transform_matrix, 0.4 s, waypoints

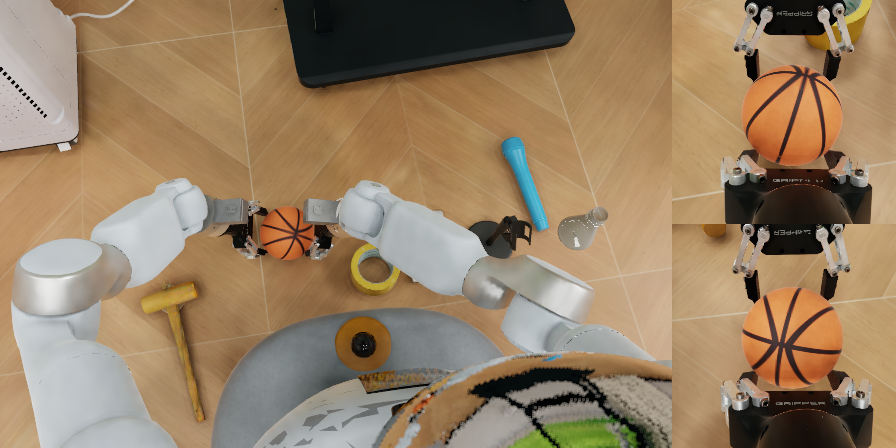R 470 76 56, 18 39 -90, 98 -14 14, 82. L 481 159 56, 7 -44 -90, -98 13 -14, 79. Camera 75 57 1244, 33 -4 -94, -12 -99 0
right matrix: 0.073 0.980 0.184 0.470 0.908 -0.141 0.394 0.076 0.412 0.138 -0.901 0.056; gripper: 0.082
left matrix: -0.181 -0.981 0.070 0.481 -0.890 0.133 -0.436 0.159 0.418 -0.142 -0.897 0.056; gripper: 0.079

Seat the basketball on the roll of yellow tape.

right matrix: 0.073 0.980 0.184 0.453 0.905 -0.142 0.400 0.043 0.419 0.137 -0.898 0.122; gripper: 0.081
left matrix: -0.185 -0.980 0.071 0.464 -0.888 0.136 -0.438 0.124 0.420 -0.144 -0.896 0.121
